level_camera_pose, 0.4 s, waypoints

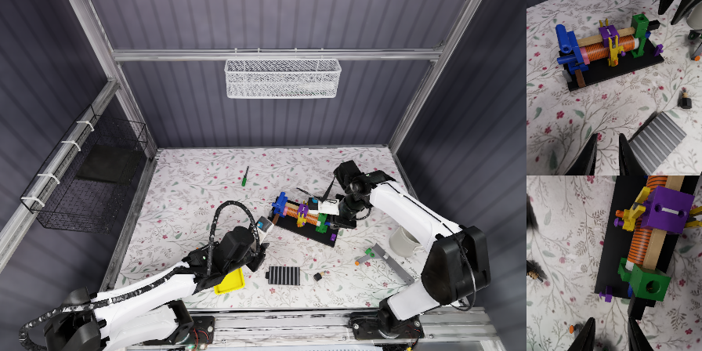R 233 745 409, -19 98 8, 19 -4 98, 33. L 0 735 330, 55 61 57, 71 0 -70, 21. Camera 872, 0 78 63, 100 0 0
R558686352481598508519496598033 L500684332555561557571500430021

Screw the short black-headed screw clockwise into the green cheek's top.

R549694329493600501468497595049 L500685333555561557571501430021
